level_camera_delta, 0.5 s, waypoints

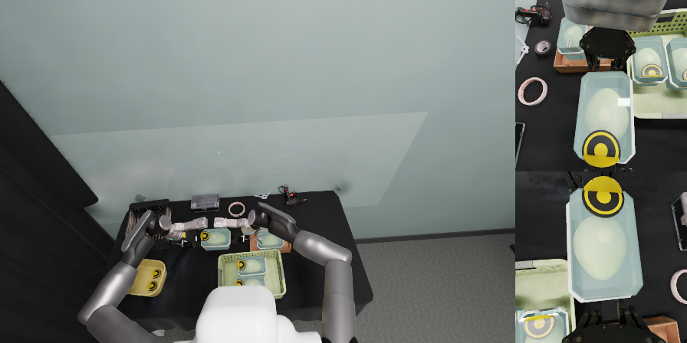R -157 1130 591, -52 84 15, 5 -15 99, 20. L -309 1128 583, 50 84 20, 15 14 -98, 19. Camera 1283, -3 75 67, 100 3 0

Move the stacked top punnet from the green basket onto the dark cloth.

R462590534500500500501 L472591537500501499501
